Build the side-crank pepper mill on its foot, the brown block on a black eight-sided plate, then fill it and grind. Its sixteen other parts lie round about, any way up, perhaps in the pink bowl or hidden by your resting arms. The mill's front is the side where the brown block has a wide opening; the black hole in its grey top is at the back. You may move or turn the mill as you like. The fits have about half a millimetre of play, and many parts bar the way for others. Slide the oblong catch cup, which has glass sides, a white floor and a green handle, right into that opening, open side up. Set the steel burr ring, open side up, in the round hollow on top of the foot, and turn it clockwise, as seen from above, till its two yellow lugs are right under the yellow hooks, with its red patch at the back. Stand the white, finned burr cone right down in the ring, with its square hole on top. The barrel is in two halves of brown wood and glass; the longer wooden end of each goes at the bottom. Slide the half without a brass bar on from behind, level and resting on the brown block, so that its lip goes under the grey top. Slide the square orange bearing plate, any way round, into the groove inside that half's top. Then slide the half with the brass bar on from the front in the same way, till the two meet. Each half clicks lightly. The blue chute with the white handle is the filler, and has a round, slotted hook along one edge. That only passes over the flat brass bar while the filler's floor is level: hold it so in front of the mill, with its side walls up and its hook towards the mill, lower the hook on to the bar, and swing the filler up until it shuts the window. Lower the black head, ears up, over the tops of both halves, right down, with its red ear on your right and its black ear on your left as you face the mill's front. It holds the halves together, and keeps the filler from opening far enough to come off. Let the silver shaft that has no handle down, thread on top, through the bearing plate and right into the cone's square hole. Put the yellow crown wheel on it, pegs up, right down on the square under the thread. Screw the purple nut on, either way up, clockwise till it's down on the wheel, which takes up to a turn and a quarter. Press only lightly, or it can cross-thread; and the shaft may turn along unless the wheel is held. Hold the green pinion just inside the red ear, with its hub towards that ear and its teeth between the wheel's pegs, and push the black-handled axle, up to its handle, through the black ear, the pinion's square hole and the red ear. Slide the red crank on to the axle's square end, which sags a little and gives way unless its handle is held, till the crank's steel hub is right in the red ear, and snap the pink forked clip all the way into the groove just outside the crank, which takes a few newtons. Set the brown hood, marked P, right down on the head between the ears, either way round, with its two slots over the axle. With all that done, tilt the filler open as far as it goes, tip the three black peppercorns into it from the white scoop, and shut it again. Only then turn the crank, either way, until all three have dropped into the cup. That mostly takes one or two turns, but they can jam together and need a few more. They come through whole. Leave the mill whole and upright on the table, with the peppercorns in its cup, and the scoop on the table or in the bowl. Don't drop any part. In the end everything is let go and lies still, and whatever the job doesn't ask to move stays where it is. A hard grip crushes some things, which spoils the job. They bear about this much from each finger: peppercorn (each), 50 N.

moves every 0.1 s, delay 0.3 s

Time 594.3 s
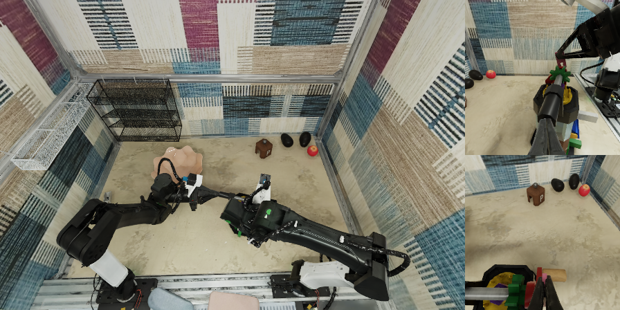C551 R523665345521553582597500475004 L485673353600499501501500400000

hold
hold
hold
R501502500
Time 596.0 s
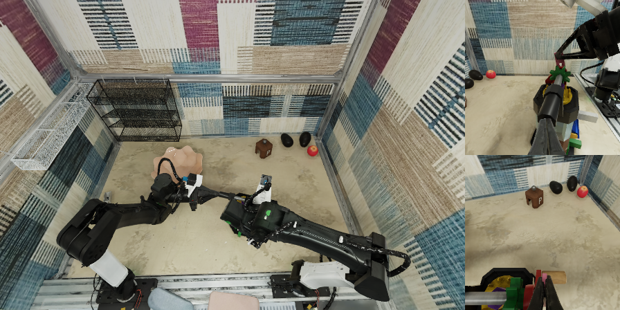C551 R523666345522551583596502473004 L485673353600499501501500400000

R499501500498500501497
R499500501
R498500501
R498500501497500502497
R497502500497499502497
R496502500497499502497
R496504499498498502497
R496505499497499502497
R497507499497499501497
R497506498497499501497
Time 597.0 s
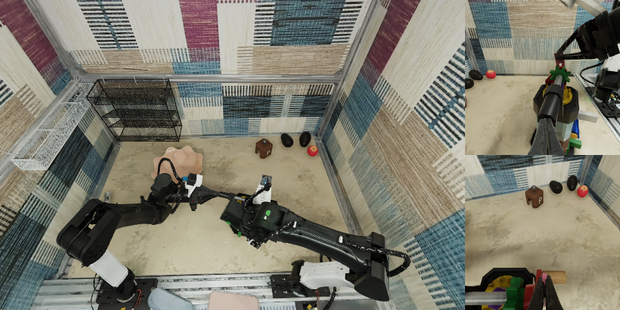C551 R523666345522551583596502473004 L485673353600499501501500400000

R497506498497499501497
R497506498497499502497
R497505498497499502497
R497505498497499502497
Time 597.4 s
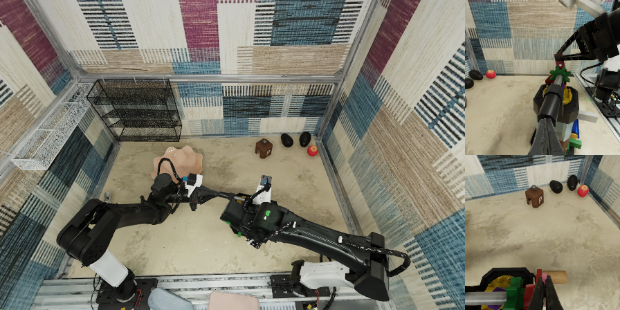C551 R523666345522551583596502473004 L485673353600499501501500400000

R497504499497499502497
R497504499497499502497
R497504499
R498503499
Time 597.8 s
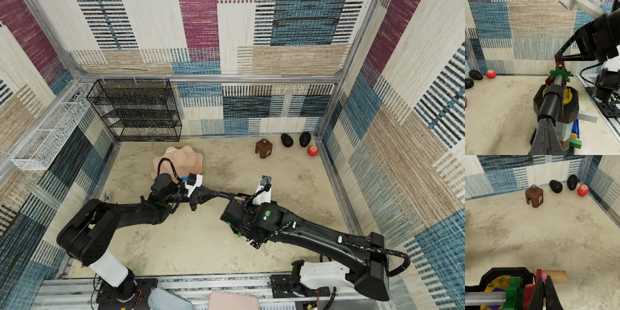C551 R523667345522551583596502473004 L485673353600499501501500400000

R498503499
R498502499
R498502499
R498502500
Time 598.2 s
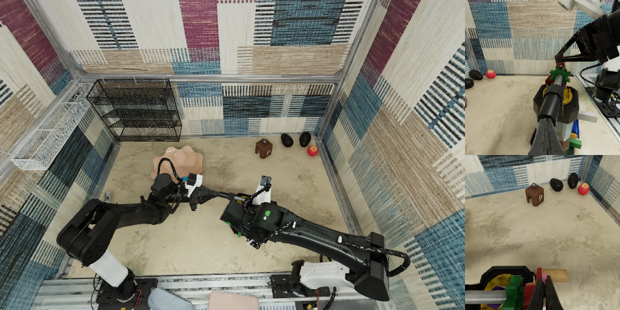C551 R523667345522552582596502473004 L485673353600499501501500400000

R498501500
R498501500
R498500500
R498500500
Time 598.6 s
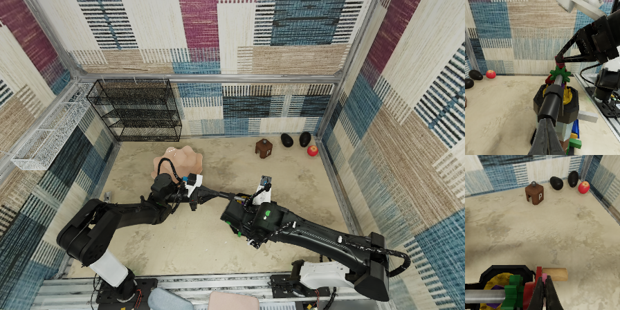C551 R523668345522553582596502473004 L485673353600499501501500400000

hold
R498499500
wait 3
R498502499501499501497
R499504498
R499508497500499500497
R498511495498498499497
R498515493495498498497
R498518492492497498497
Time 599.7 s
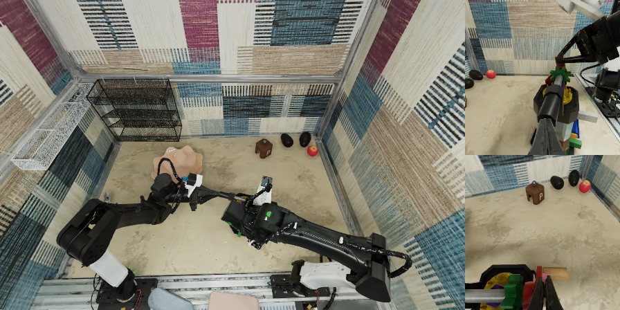C551 R523668345521553582596504473004 L485673353600499501501500400000

R499518491491497498497
R499522490489497497497
R499522490489497497497
R499521490489497497497
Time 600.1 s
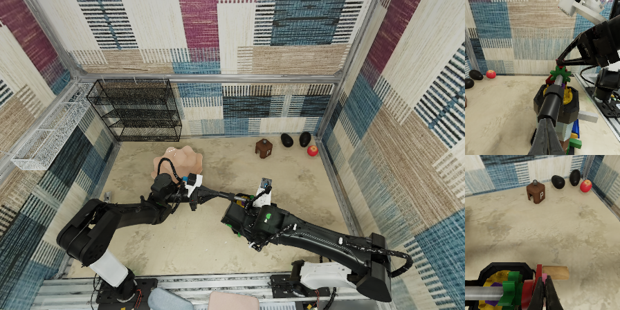C551 R523669344520553583597504474004 L485673353600499501501500400000

R499515492492498497497
R499510495495499498497
R500504498498500499497
R501498501501501499497
R501498501
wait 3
R501499501500501500514
R501499501500501500507
R500495500500500500505
R499492499
R500483499 L499500501
